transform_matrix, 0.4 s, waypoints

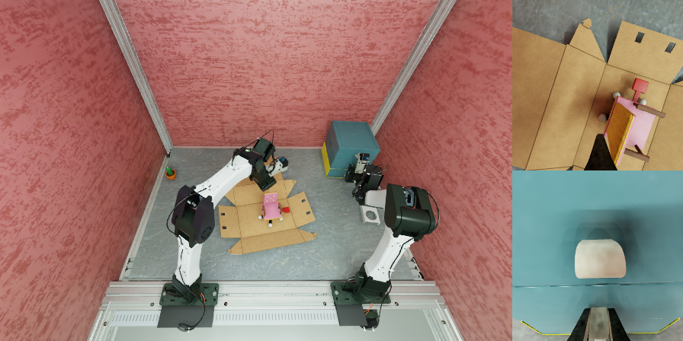R 515 -399 115, 95 -7 -31, -8 -100 0, 14. L 371 16 168, 21 -38 -90, -88 -48 0, 0. Camera -130 85 869, 64 -2 -77, -1 -100 2
right matrix: 0.305 -0.079 0.949 0.515 -0.027 -0.997 -0.074 -0.399 0.952 -0.003 -0.307 0.115; gripper: 0.014
left matrix: 0.436 -0.875 0.208 0.371 -0.791 -0.483 -0.375 0.016 0.429 -0.001 -0.903 0.168; gripper: 0.000

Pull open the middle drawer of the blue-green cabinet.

right matrix: 0.299 -0.069 0.952 0.455 -0.025 -0.998 -0.065 -0.398 0.954 -0.004 -0.300 0.115; gripper: 0.006
left matrix: 0.443 -0.873 0.205 0.371 -0.790 -0.488 -0.371 0.016 0.424 0.002 -0.906 0.168
